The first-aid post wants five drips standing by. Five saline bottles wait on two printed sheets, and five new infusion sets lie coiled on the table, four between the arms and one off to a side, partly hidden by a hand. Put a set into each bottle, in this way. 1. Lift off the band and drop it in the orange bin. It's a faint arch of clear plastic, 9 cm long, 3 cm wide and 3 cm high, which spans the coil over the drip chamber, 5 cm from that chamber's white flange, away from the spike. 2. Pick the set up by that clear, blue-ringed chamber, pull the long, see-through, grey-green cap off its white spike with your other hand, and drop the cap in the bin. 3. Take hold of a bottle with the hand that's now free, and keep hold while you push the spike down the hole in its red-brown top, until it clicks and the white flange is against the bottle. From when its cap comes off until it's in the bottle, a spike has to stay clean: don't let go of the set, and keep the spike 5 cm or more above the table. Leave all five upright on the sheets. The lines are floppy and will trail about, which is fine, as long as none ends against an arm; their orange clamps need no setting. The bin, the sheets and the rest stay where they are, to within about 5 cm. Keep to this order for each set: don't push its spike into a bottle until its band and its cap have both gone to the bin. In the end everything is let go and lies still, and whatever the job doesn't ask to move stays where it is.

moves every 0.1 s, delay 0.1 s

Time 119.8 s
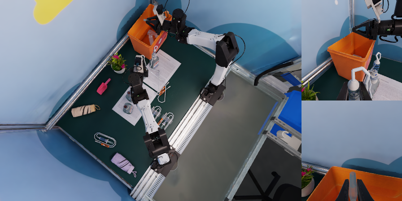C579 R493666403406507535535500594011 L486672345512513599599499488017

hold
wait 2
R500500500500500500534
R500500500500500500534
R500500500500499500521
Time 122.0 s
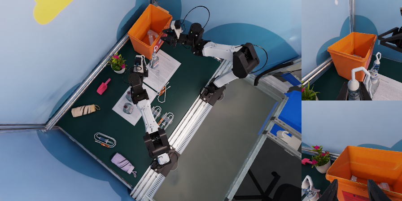C579 R517673383404508528528503596044 L486672345512513599599499488017

R512509458503496502500
R506511458503497502500
R497514458503497502500
R491514462503498503500
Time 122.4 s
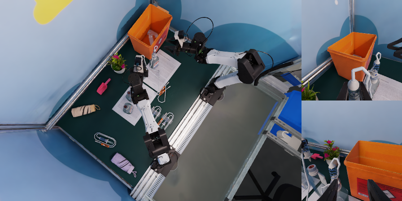C579 R521677370403508522523503597044 L486672345512513599599499488017

R488513466503500503500
R485513469503501503500
R483517472502502502500
R482520474
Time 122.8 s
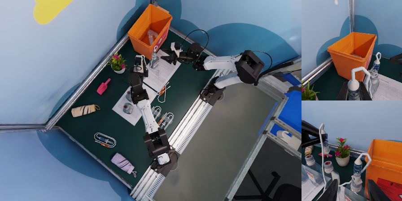C579 R515682357402506517517500599044 L486672345512513599599499488017

R482520474500503502500
R482518475500503502500
R484515478500503503500
R490510486500504503500
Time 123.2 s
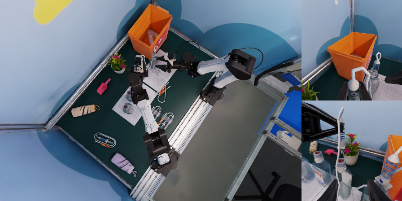C579 R507689346401507514514500599044 L486672345512513599599499488017

R490508494500504503500
R490506499500503503500
R488506499500502503500
R488503498500502503500
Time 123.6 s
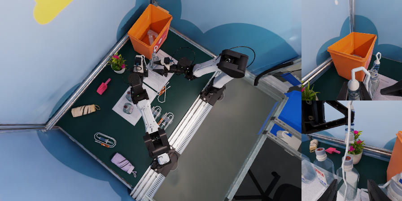C579 R503694343401508515515499599044 L486672345512513599599499488017

R490499498500501504500
R492498498500501504500
R494500499499501503500
R494501498
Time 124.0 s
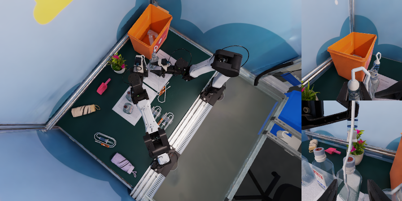C579 R499696342401506514514499599044 L486672345512513599599499488017

R494501498
R494501499
R497500499
hold
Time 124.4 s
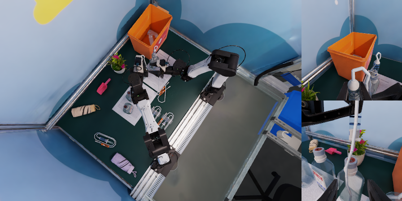C579 R497697341401506514514499599044 L486672345512513599599499488017

R500497500
R501498500
R501498500
hold
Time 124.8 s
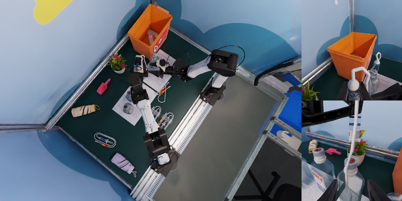C579 R497697341401505514514499599044 L486672345512513599599499488017

hold
hold
R501503500
R501503499
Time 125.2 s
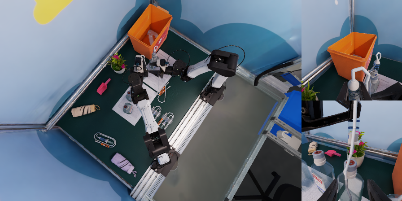C579 R496696341401504515515500599044 L486672345512513599599499488017

R501503499
R501503499
R501503499
R501503499
R501503500
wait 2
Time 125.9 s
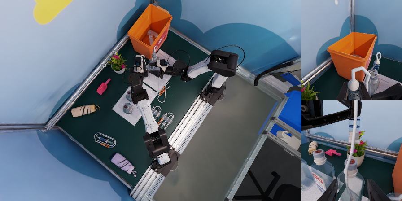C579 R497696341401504515515500599044 L486672345512513599599499488017

hold
R494500500 L500503499
R488500500 L500505498
R481499501 L500507497501500500490
R477495502 L501509497
R478495503 L501511496
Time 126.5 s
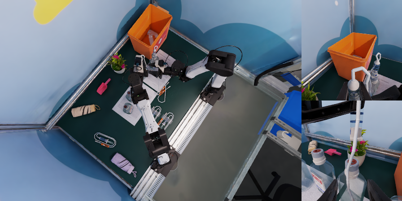C579 R494698341401505515515500599044 L486671345512512599599500488017

R484496502 L501512496500500499490
R486498502 L501511496
R487499502 L501510497
R487498502 L501510497500500499490
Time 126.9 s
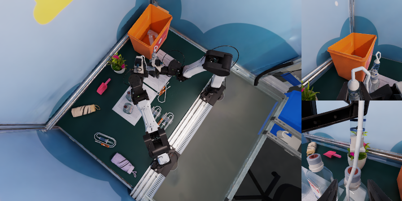C579 R489697342401504515515500599044 L486672345512511599599500488017

R487498503 L501511496
R487498502 L501512496
R488498502 L501513496
R491498501 L501510497
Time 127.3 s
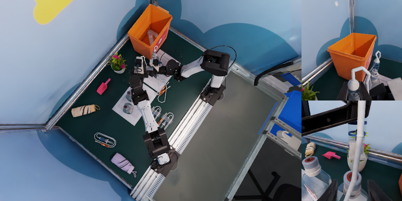C579 R486697342401504515515500599044 L486673345512510599599500488017

R494498501 L501510497
R495497501 L501510497
R495497501 L501510497
R495497501 L501508498
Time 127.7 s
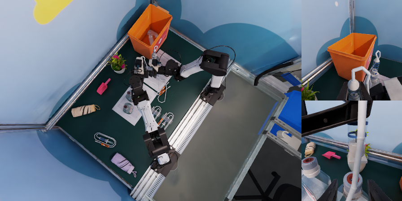C579 R485698342401505515515500599044 L486674344512510599599500488017

R495497501 L501504499
R497497501 L500500499
R498499500
hold
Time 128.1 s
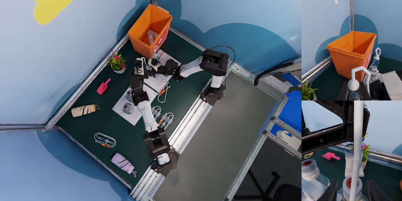C579 R484697342401505515515500599044 L486676344512511599599499488017

hold
hold
hold
hold
R500499500500500500475
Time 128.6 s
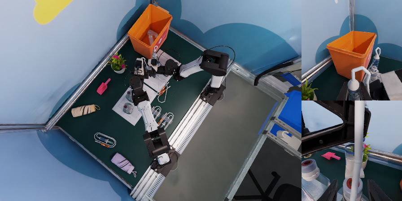C579 R484697342401505515515500599044 L486676344512511599599499488017

R500499500500500500475
R500499500500500500487
R500499500500500500493
R500499500500500500492 L499504499
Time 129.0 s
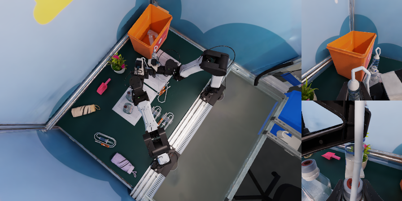C579 R484697342401505515515500599028 L486676344512511599599499488017

R500499500500500500492 L499509499
L500514500
L500515501
L500515502
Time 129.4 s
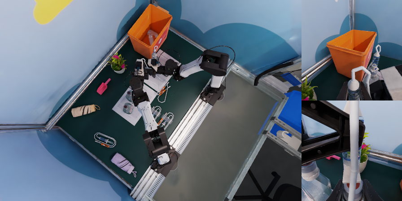C579 R484697342401505515515500599028 L486678343511511599599499489017

L500514502
L500515502
L500517501497500499490
L500520501496500499490
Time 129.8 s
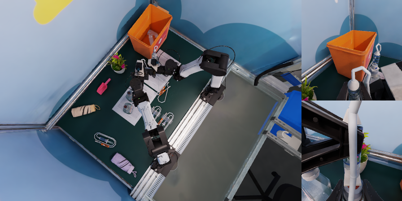C579 R484697342401505515515500599028 L486679343511509599599500489017

L500522501495500498490
L500523501495500498490
L500523501495500498490
L500522501494500498490
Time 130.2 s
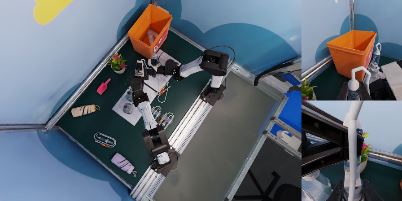C579 R484697342401505515515500599028 L486679343511508599599500489017

L500521501494500498490
L500521501494500498490
L500521501494500498490
L500519501494500498490
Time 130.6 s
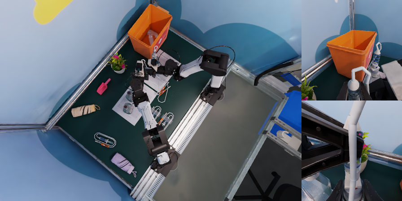C579 R484697342401505515515500599028 L486680344511509599599500489017

L500516500495500498490
L501513500496500498490
L501513500496500499490
L501512500496500499490
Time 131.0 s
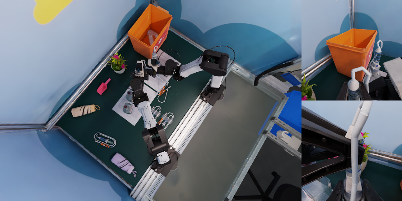C579 R484697342401505515515500599028 L486682344511510599599499489017

L501509499497500499490
L501506499
L500506499
L500506499
L500506499
L501505499
L501505499
L500505499
L500505499
L500504499
L500504499
L500504499
L500504499
L500504499
L500504499
L501504500
R501500500500500500522 L501504500
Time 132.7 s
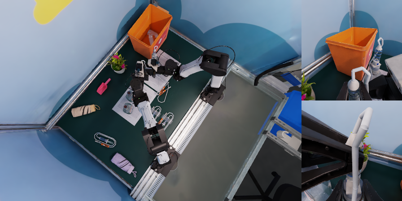C579 R484697342401505515515500599028 L486683344511511599599499489017

R501500500500500500522 L500504499
R501499500501500501515 L499504499
L500504500
L500504500
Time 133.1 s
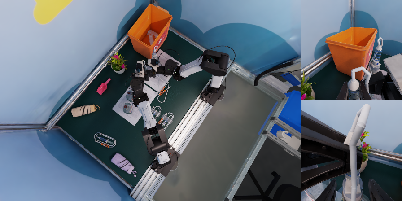C579 R484697342401506515515501599048 L486683344511511599599499489017

L500504500
R507497499 L500504500
R514495498 L500504500
R528492495 L500504500
R536488494 L500504500
R532487495 L500504500
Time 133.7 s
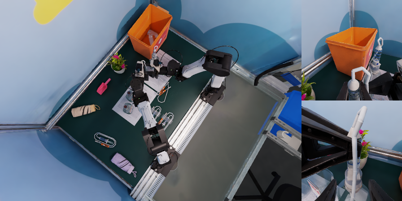C579 R490697341401507515515501599048 L486683344511511599599499489017

R532490493501500500500 L499491501503500501520
R533496489500501497500 L500477501508500503520
R535501487500501495500 L500468501512500505517
R525509477497502489500 L498437502523501509500
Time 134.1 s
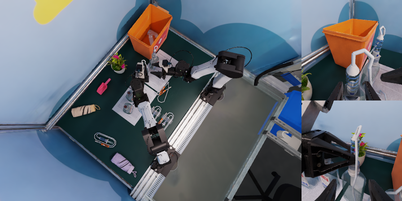C579 R502692338401505516516501599048 L487690342512518598599495489035

R515519467495503483500 L497423500529500511500
R507524473495503484500 L498423500528501511500
R505526490496504486500 L498424501527501510500
R504526505497505489500 L498425501526501510500
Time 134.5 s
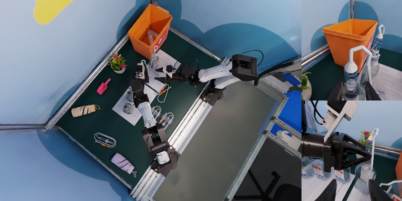C579 R506690327402511515515502599048 L487690342512517598599496489036

R502520506498504492500 L498425501526500510500
R501514503499502495500 L498425501526501510500
R501511502499501496500 L498425501525501510500
R500509501499501497500 L498427501525501510500
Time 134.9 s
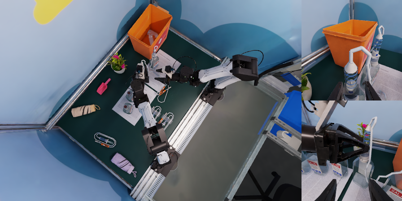C579 R507694329403517518519502598048 L487689342512516598599496488036

R501509497498501495500 L498427501525500510500
R502512482496502490500 L499430494523500509500
R503515469494504485500 L500440486519501508500
R502507470495503488500 L501455486515501506500
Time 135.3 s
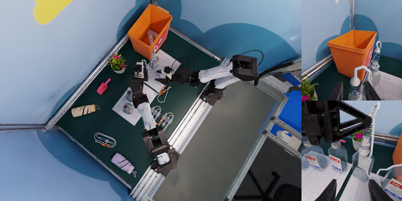C579 R508699326405525519521503598048 L485678341511506599599501489036

R502502473495506488500 L500467475512501505500
R504506475495508486500 L500475467510501504500
R504506476495508486500 L500478466508501504500
R506507475495507486500 L499473463510501504500
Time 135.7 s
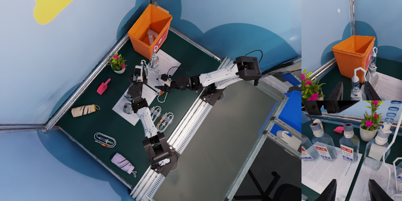C579 R508701315410539519523505597048 L484673333511503599599502489036

R507510478495508485500 L500473461510502505500
R507511475494508484500 L501478457508502505500
R506514472494508483500 L498481457504503506500
R508517472495508482500 L497482457500504507500
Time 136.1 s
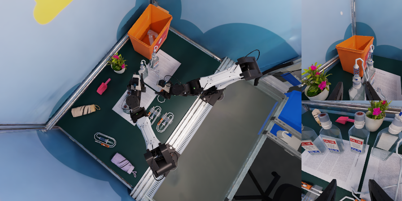C579 R508702305417552521528508596048 L482669320510503599599502490036

R509518473495508482500 L496487459496505508500
R511519470495508480500 L496496461490506509500
R511518467494509479500 L495505462485507509500
R511515474495507482500 L498510473486507508500
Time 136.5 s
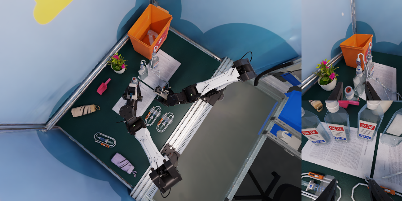C579 R509706294428566521535509593048 L478664306511510599599506489036

R513517474495507481500 L497506475485508509500
R515519471495508479500 L496503473485508510500
R512516473496506483500 L497500477488507509500
R514517468495505481500 L496499473487507510500
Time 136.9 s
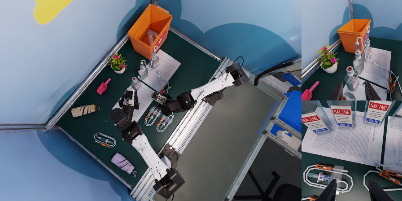C579 R509709284441578521542508590048 L474667296513528595598508484036

R517518468494506479500 L496502471485508510500
R512514472495505482500 L497501477488508509500
R515519473494505481500 L494504475487508508500
R518522479495505480500 L496509476485508507500
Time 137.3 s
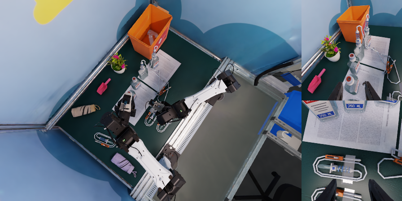C579 R510713274454587518547507588048 L471665287513543589597512480036

R515521480495505481500 L493509478486508506500
R514522485496504483500 L492511481487507506500
R514521491497502485500 L493514485488506505500
R513519495497502487500 L493513489490505505500
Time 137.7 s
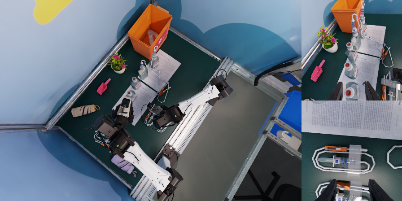C579 R511718268467593515553505585048 L470665279516555582596512473036

R510516497498501489500 L492510492493504505500
R507514497498501491500 L491508495495503505500
R506512498498501491500 L490507497495503505500
R505512499498501492500 L489506499496503506500
